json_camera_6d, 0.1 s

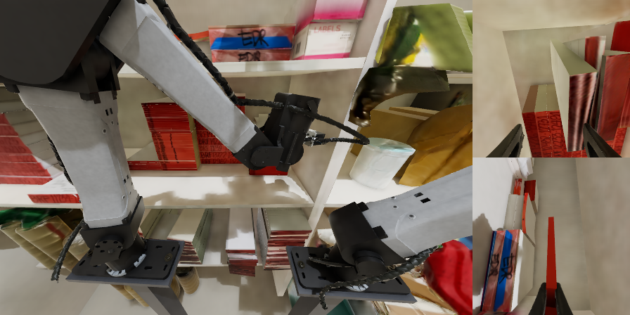R 64 -318 125, -68 -36 64, 0 -87 -49, 9. L 120 -92 423, 12 -44 89, -5 89 45, 61. Camera 763, 0 -87 -49
{"right": {"position": [0.064, -0.318, 0.125], "rotation": [-0.736, 0.334, -0.589, 0.002, -0.869, -0.494], "gripper": 0.009}, "left": {"position": [0.120, -0.092, 0.423], "rotation": [0.991, 0.101, -0.085, -0.053, 0.894, 0.445], "gripper": 0.061}}

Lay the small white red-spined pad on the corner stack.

{"right": {"position": [0.064, -0.318, 0.125], "rotation": [-0.736, 0.334, -0.588, 0.001, -0.869, -0.495], "gripper": 0.000}, "left": {"position": [0.127, -0.099, 0.434], "rotation": [0.991, 0.095, -0.097, -0.041, 0.892, 0.450], "gripper": 0.060}}
